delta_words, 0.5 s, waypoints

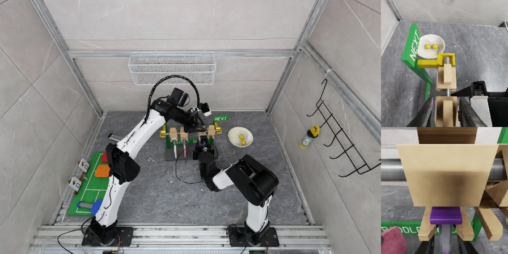R 53 755 530, -8 11 99, 100 -1 8, 30. L 54 642 535, 78 63 5, 7 -1 -100, 34. Camera 890, 0 77 64, 100 0 0

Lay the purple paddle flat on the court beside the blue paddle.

R up 1 tipaway 0 close 30 L up 1 close 34
